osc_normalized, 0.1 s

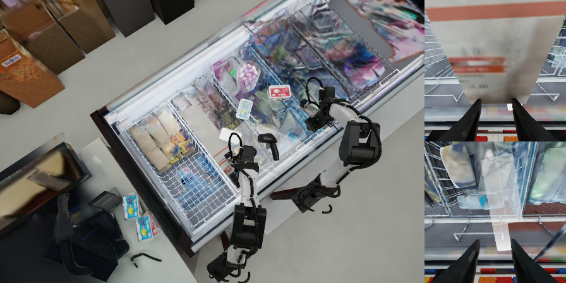R 231 -431 407, -4 0 -100, -2 -100 0, 50. L 243 -8 408, -3 1 -100, -2 -100 -1, 49. Camera 229 166 1620, 18 -14 -97, -60 -80 0

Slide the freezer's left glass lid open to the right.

[0.000, -0.016, -0.004, 0.000, 0.000, 0.000, -0.07, -0.002, -0.013, 0.005, 0.000, 0.000, 0.000, -0.06]
